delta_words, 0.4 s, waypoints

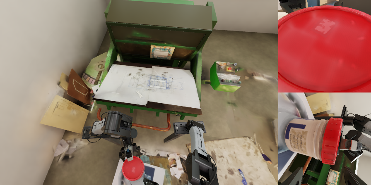R 34 782 -131, -67 46 58, -31 -89 35, 65. L -51 861 -34, 30 31 -90, -95 1 -32, 89. Camera 1021, -1 89 46, 100 1 0

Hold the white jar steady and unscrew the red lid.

R left 21 down 9 away 23 tipleft 2 open 1 L left 1 down 1 away 1 tipaway 0 close 6
